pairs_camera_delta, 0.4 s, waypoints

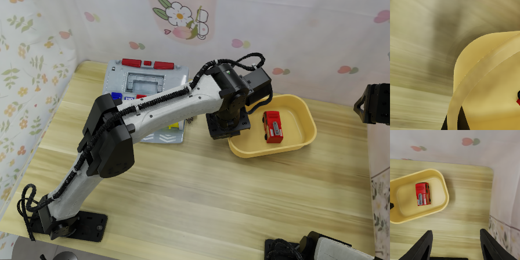R 352 -42 513, 4 -4 100, 99 10 -3, 59. L 93 12 731, 13 42 90, 98 -21 -4, 2. Camera 741, 0 -43 -90

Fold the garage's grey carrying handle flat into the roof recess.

R: position x=+0 y=+0 z=-2 rotation rx=+0.2 ry=+0.0 rz=+0.0 grip=+1 | L: position x=+2 y=+9 z=+30 rotation rx=+0.8 ry=+0.2 rz=+0.4 grip=-2
